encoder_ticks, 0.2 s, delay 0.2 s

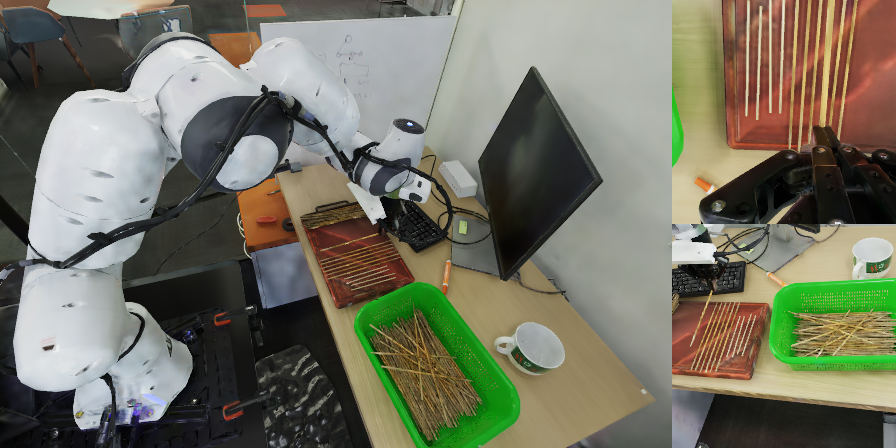R joints 7 32 11 -108 -9 140 17, 607 201 179, 0 2 -100, -9 100 2, 3. Camera 249 -327 875, 25 62 -74, 95 -31 6
2132,2412,2176,822,1947,3636,2246,3

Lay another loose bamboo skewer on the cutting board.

2193,2527,2158,930,1921,3636,2320,0
